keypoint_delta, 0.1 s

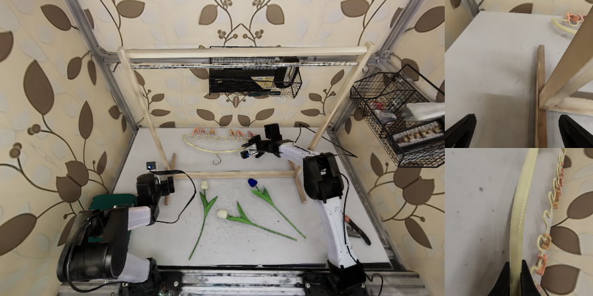R 113 770 641, -69 57 45, -30 -78 55, 9. L -278 737 430, -13 53 84, 99 2 14, 93. Camera 802, 0 77 64, 100 0 0

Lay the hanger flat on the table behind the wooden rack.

R497510494495495496501510488 L500500500
